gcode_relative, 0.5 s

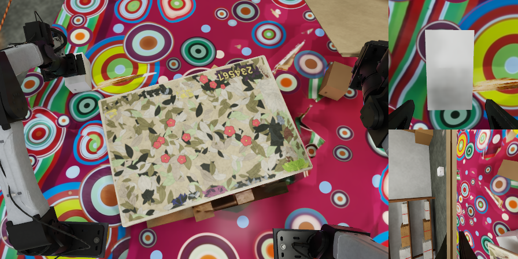R 416 -387 425, 85 -30 -44, -46 0 -89, 11. L 532 440 106, 34 8 -94, 24 -97 1, 91. Camera 50 -21 938, 32 2 -95, 3 -100 -2

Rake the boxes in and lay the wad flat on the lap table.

T1 G91 G1 X-37.0 Y53.0 Z33.7 A1.4 B-2.2 C25.2 S0.0
T2 G91 G1 X0.0 Y0.0 Z0.0 A0.0 B0.0 C0.0 S91.7
